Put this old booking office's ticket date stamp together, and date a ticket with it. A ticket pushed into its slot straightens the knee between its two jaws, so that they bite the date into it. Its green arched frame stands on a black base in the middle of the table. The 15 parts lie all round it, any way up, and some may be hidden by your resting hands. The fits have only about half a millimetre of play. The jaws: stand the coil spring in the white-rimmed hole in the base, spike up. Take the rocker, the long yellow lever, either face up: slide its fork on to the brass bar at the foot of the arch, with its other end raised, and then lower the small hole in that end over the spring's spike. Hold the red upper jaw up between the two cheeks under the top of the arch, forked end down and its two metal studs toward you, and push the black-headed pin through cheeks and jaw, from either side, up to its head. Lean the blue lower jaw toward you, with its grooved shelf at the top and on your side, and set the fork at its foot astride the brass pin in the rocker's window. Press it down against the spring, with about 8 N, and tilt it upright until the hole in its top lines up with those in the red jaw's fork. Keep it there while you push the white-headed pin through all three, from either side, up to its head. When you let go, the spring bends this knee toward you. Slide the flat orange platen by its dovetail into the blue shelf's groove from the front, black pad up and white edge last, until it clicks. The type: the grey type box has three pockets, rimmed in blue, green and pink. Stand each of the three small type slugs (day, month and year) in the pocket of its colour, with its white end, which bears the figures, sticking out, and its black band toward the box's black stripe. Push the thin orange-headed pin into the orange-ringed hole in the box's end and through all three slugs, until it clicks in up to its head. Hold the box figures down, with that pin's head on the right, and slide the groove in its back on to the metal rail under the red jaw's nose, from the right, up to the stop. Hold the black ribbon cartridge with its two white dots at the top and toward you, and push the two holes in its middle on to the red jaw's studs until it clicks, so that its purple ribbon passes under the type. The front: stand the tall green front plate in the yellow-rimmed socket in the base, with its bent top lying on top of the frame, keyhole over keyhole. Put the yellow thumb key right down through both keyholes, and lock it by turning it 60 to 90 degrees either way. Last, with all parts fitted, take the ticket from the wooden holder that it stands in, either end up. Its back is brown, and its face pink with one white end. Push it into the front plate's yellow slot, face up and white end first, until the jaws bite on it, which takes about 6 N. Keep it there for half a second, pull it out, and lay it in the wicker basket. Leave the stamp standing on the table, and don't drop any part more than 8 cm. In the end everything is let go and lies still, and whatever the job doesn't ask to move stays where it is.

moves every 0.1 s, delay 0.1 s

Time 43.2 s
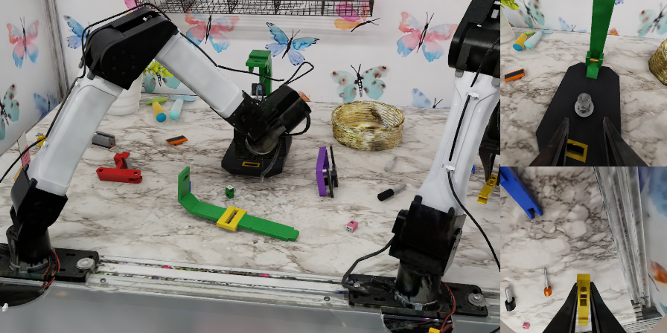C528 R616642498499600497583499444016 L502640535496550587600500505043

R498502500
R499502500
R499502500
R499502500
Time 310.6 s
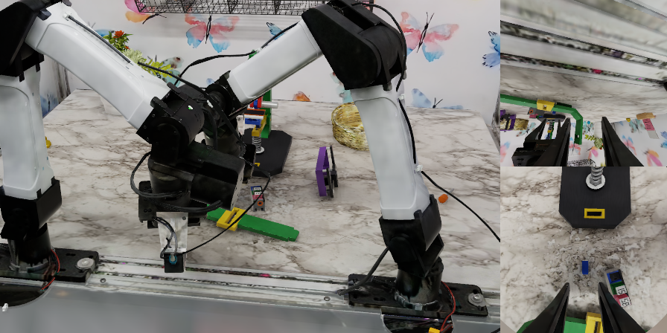C528 R490643499507585552598504481039 L468637454494586550401499490038

R504519505497499497500
R503519506498499497500
R503518504497498497500
R503519504497498497500
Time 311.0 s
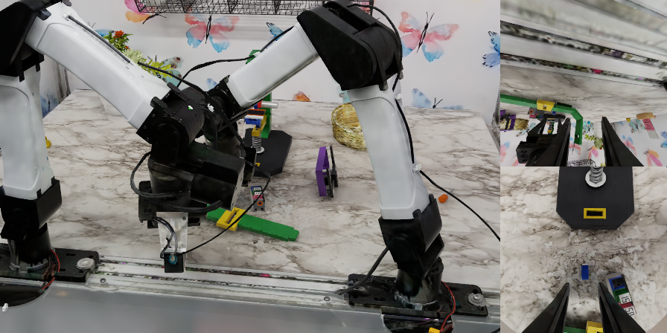C528 R490645500507585552598504481039 L468637454494586550401499490038

R503519504497498497500
R503518503497498497500
R503517501497499497500
R503515500497499497500
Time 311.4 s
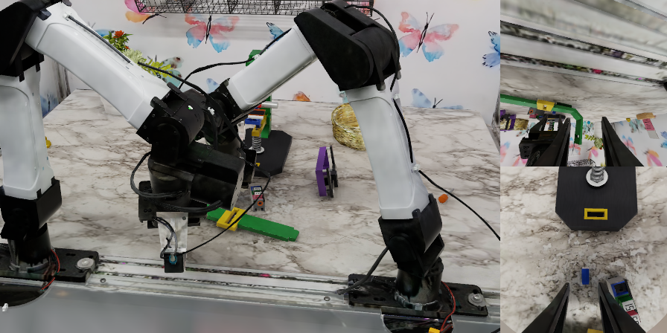C528 R490647501507585553598504481039 L468637454494586550401499490038

R503514500497499497500
R503514500497499497500
R503514500497499497500
R503512500497499497500
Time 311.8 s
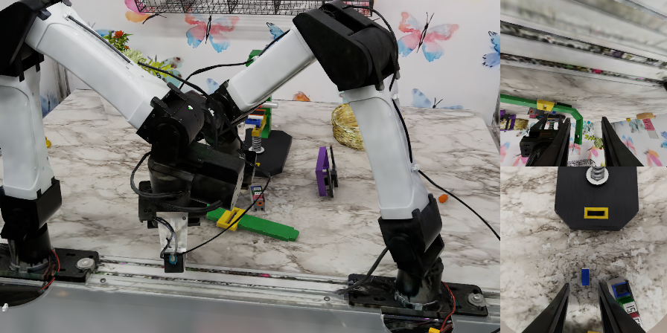C528 R490648501508585552598503481039 L468637454494586550401499490038

R501507500
hold
hold
R498499500
